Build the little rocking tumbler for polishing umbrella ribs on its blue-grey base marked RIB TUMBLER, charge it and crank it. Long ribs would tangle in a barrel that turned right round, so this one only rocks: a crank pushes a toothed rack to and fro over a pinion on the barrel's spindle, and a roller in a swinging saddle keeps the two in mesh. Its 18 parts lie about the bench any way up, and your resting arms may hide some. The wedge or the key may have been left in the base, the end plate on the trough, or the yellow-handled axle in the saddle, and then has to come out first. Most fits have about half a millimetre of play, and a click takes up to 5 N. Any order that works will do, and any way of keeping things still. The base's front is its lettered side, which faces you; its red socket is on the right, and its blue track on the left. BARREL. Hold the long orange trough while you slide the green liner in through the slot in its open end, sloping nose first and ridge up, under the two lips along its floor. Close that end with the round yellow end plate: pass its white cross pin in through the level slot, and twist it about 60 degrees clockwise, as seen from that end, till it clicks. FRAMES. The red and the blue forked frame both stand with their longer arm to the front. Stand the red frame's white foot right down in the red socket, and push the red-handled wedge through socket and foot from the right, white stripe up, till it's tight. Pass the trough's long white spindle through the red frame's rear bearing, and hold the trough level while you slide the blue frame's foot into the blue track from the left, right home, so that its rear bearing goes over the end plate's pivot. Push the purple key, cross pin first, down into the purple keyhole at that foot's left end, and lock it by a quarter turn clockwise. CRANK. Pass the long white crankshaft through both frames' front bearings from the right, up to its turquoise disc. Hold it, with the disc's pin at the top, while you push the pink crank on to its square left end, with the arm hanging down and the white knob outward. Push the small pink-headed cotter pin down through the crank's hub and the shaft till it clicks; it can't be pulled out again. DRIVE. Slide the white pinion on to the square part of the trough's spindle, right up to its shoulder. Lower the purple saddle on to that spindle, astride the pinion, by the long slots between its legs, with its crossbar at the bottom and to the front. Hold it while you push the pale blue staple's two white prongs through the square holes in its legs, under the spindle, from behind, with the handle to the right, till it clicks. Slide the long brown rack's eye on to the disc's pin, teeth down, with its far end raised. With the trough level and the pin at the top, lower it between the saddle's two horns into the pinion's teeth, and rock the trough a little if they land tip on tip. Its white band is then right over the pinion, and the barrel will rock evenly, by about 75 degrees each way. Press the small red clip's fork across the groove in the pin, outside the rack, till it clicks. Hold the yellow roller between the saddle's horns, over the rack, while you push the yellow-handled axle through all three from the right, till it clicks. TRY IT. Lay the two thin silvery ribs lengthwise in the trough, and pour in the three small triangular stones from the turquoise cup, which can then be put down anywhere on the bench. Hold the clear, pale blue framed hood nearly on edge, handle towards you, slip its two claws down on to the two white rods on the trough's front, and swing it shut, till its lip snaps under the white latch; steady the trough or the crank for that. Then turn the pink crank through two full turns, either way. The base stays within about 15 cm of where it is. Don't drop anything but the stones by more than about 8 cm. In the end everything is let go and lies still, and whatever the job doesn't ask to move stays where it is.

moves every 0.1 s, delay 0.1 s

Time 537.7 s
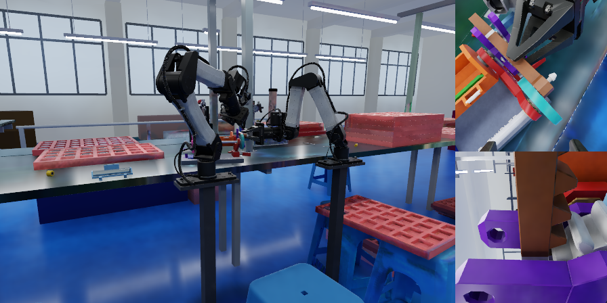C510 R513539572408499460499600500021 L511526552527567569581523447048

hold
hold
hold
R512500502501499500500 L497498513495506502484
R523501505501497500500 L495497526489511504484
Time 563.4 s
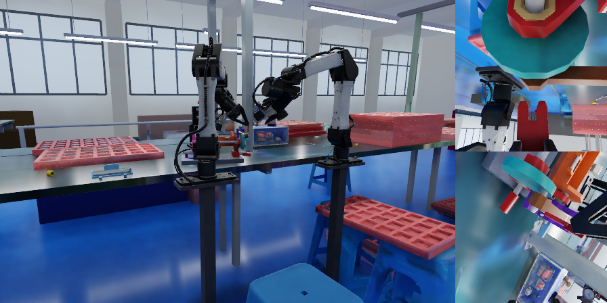C510 R537523557461563567440427533022 L520527564568572510483502599015

R499496501
hold
hold
hold
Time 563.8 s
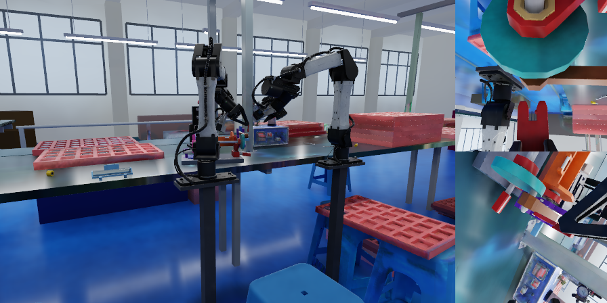C510 R536522557460561568441426532022 L520527564568572510483502599015

hold
L501502501497501501490
L502505503494502502490
L502507504495502502490
L501511499495501502490
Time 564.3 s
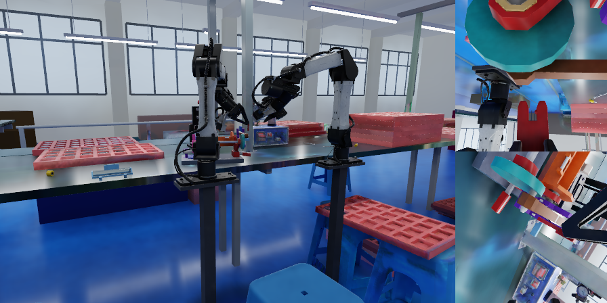C510 R536522557460561568441426532022 L521526568568572510483502599015

L500512492496501502490
L500512491497502502490
L500512491496502502490
L500513490496502502490
L499513489496502502490
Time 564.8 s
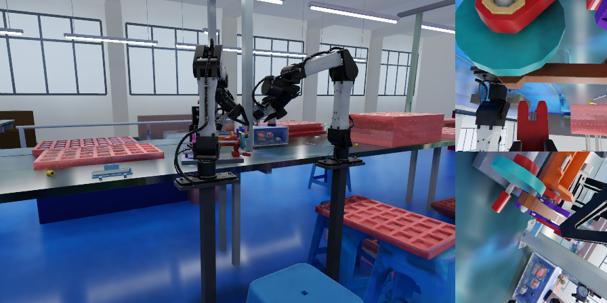C510 R536522557460561568441426532022 L521527568568572510483502599015

L498513489495502502490
L497513489495502502490
L496513488495501502490
L495513489495501502490
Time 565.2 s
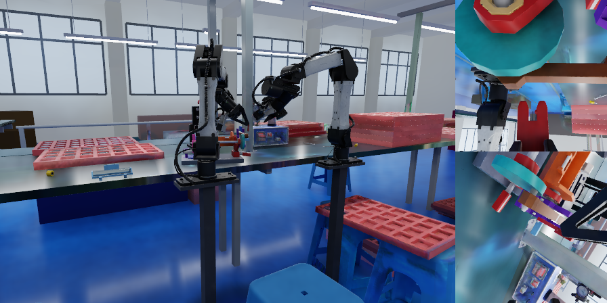C510 R537522557461561568440426532022 L521527568568572510484502599015

L495513489495500502490
L496513489495501502490
L496513489494501502490
L497512489495501501490
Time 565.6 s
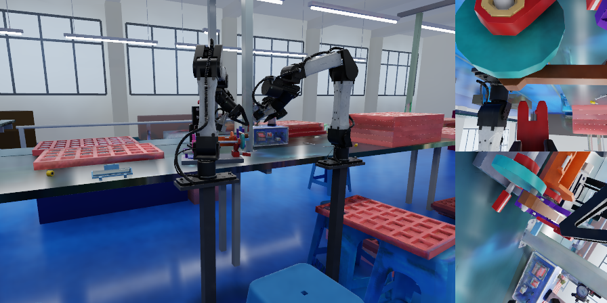C510 R537522557461561568440426532022 L521527568568572510485501599015

L497512489495500501490
L496512489494500501490
L497510491495500501490
L497505495497500501490
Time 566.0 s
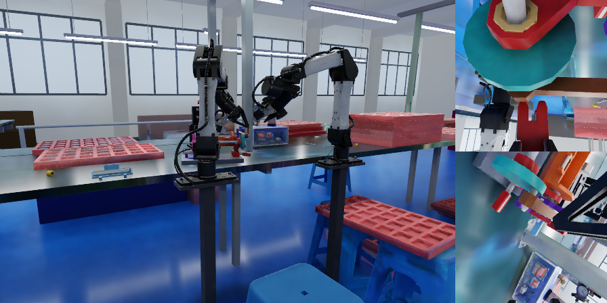C510 R537522557461561568440426532022 L520529566568573507485504599015

L498504496
L499503496
L499503497
L499502499
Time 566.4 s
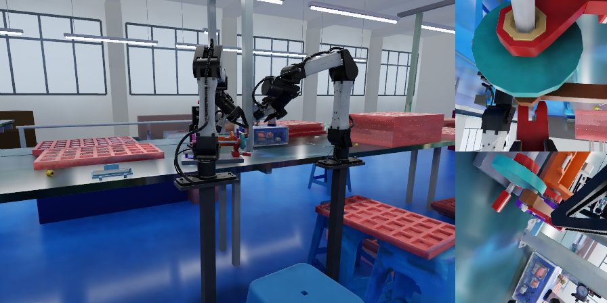C510 R537522557461561568440426532022 L520530565568573506485506599015

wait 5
L499501501
L498501502
L499502501
L499503501
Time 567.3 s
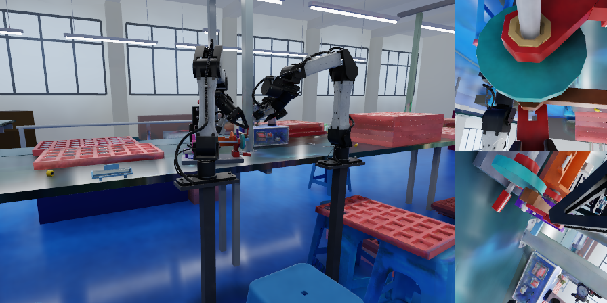C510 R537522557461561568440426532022 L520531565568573506485507599015

L500503500
L500503499
L500503499
L500502500
hold
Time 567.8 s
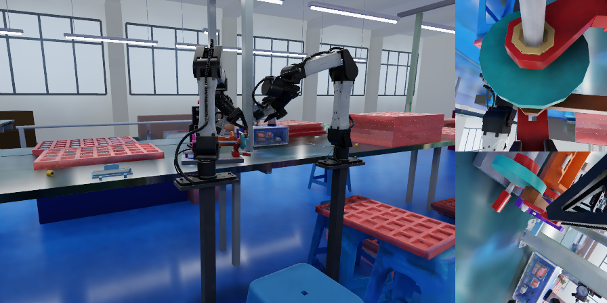C510 R537522557461561568440426532022 L520531564568574505485508599015

hold
hold
L500499502
L500499502
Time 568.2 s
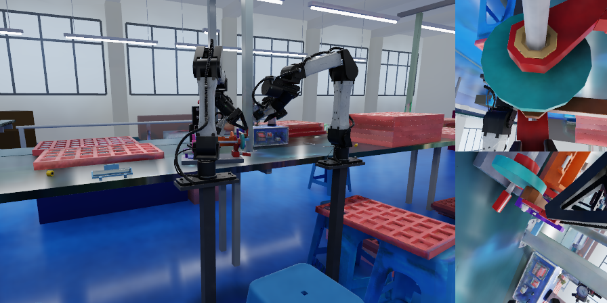C510 R537522557461562568440426532022 L520532564568574505485508599015

L500499502
L500499502
L500498502
L500498502
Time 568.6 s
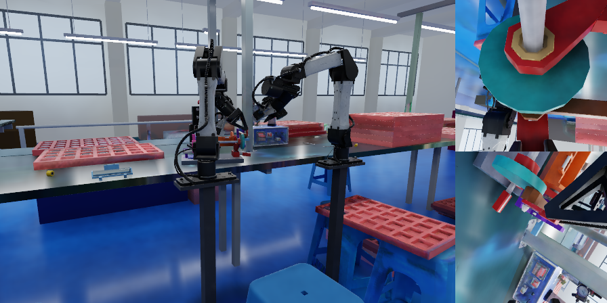C510 R537522557461562568440426532022 L520532564567574505485507599015

L500498501
L501498501
L500498501
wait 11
L500501500
L499504500500500502490
L498507499
L498508499
L499509498
L498511497
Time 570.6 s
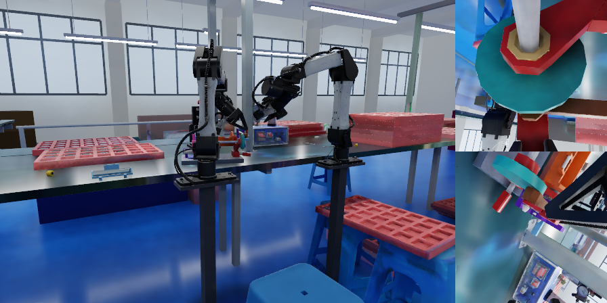C510 R537522557461562568440426532022 L519532565567574505485506599015

L498512496498500502490
L497513495497500503490
L496515494496500504490
L494517493495499505490
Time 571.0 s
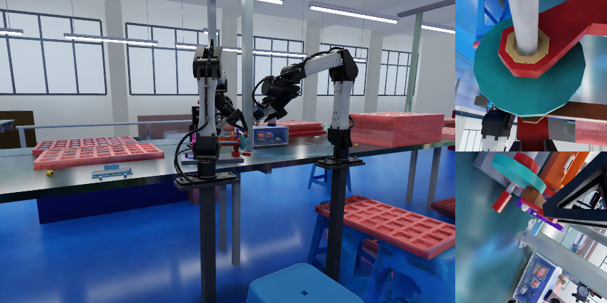C510 R537522557461562568440426532022 L519533564567574505485507599015

L493519492494499506490
L493519492494499507490
L492521491494499507490
L492523490493499508490
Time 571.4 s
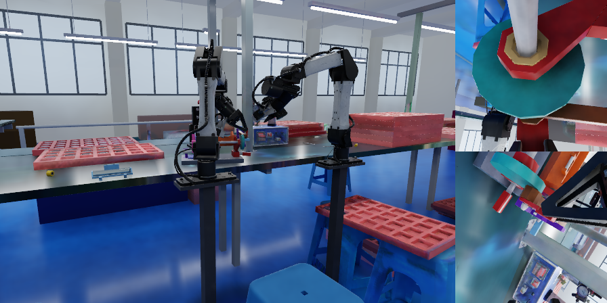C510 R537522557461562568440426532022 L519533564567574505485507599015

L491525489492499508490
L492522490492500508490
L492521490492500508490
L492521490492499508490
L492521490492499508490
L492521490492499508490
L492521490492499508490
L491520491492499507490
L491520491493499507490
L492520491493499507490
L495514494495500504490
L498507497498500502490
L500502499499500500490
L502497502501500498490
L501498501
L501498501500500499490
L500499501500500500514
L500499501501500500514
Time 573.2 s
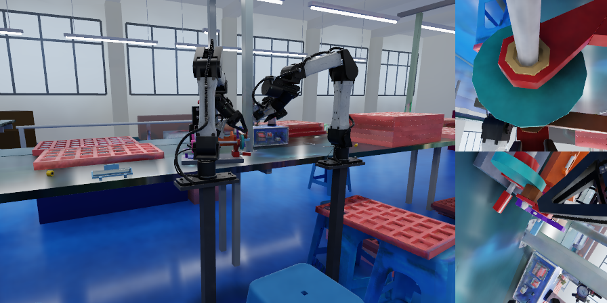C510 R537522557461562568440426532022 L519534564566575505485507599016

L500499501500500500512
L502497500
L504496500500500497500
L504496500500500496500
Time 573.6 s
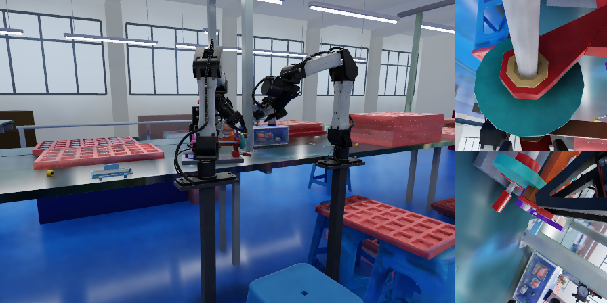C510 R537522557461562568440426532022 L518535564564576506484506599027

L504496500500500497500
L504496500500500497500
L504496500500500497500
L503496500500500497500
L503497500
L502498500
hold
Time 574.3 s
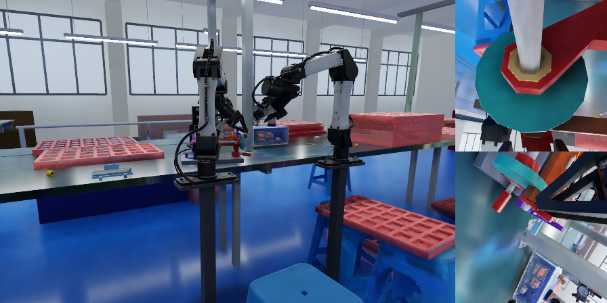C510 R537522557461562568440426532022 L519534564566575505485507599027

hold
hold
hold
R502504509496506503508 L491491498500502500500
R505508518492511506508 L483483496
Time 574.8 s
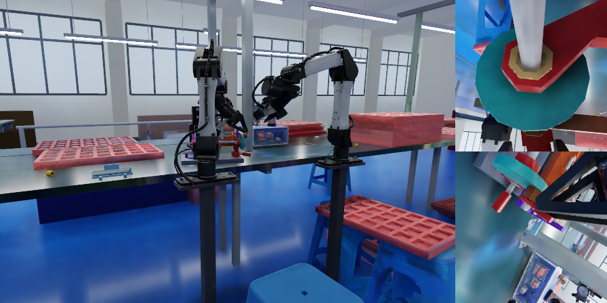C510 R537522557461562568441426533025 L519534564566575505485507599027

R508511525490515508500 L474473500502503501500
R512513531490517508500 L470467505504503502500
R513511528491516509500 L472468505504504502500
R511508527491515511500 L471473502504504503510
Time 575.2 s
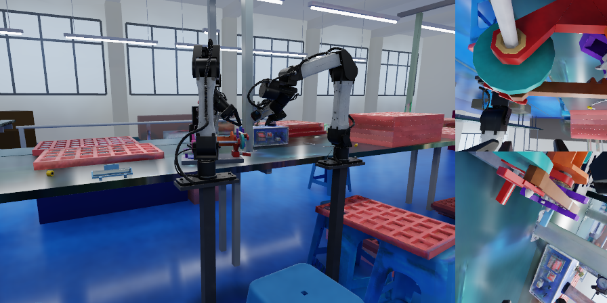C510 R540526565470565569449428546029 L510524568566574512484498599027

R510507527491515511500 L469478500503504503510
R510508529492515511500 L466478501504504504506
R511509530492515512500 L461483500507504506500
R512509530492515512500 L457489497509503508500
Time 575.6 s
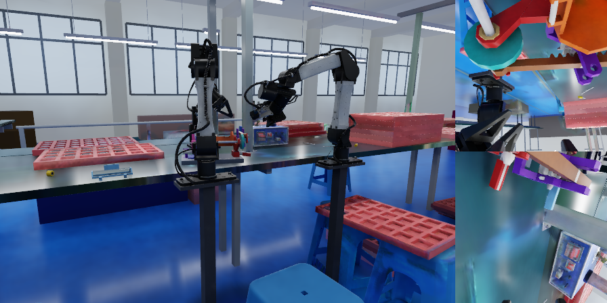C510 R543529574476568569461428557029 L500516571565574519484489598037

R511508529492515512500 L456495493509503510500
R510507529493515513500 L454501492510503513500
R511509529493514513500 L454504491512503516500
R513509529494514513500 L455506490513503517500
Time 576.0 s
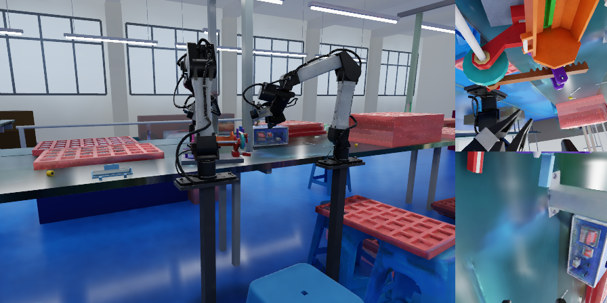C510 R547532584482571568476430567029 L486516571559576527484479596037

R513507529494514513500 L454509490513502518500
R512506528494514514500 L452511494514502520500
R512507528495514514500 L450513498514502521500
R514507528496514514500 L448513499513502522500
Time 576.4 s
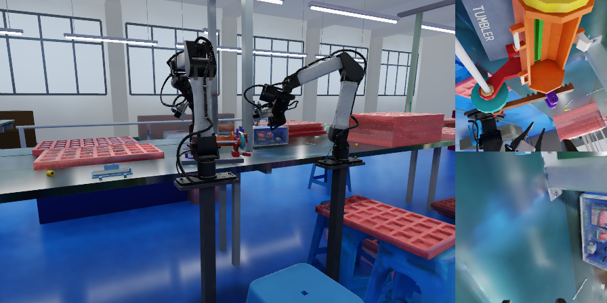C510 R553535593488573567492432573029 L473519568550579536485467593037

R515507527496513514500 L447511499513502523500
R515506527497513515500 L446510499513502523500
R509503519498509513500 L460506499510502519500
R509503518498510513500 L460505497508502520500
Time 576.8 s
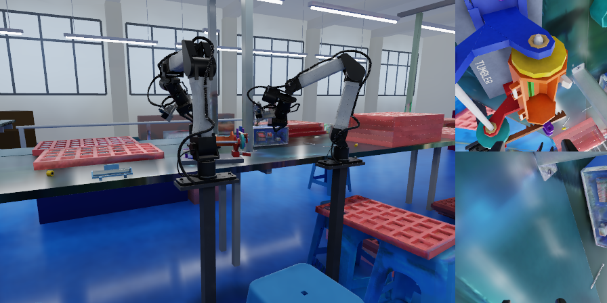C510 R559538601492575566508434575029 L459523567538581544489456589037

R511504520498511514500 L457505494508502521500
R517505526498513514500 L450507491507501522500
R512503519499510512500 L459505492506500519500
R510502518500509513500 L460504493505501520500
